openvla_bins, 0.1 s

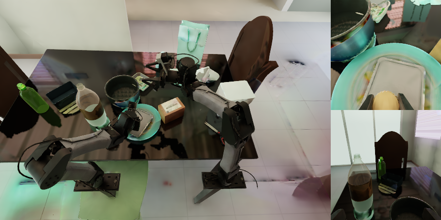R -84 -167 773, -99 -15 1, 12 -81 58, 92. L -168 36 929, 12 -36 92, 98 20 -5, 30. Camera 897, 2 -57 -82

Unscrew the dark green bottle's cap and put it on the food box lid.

128 128 128 128 128 128 254 129 132 135 127 127 128 39
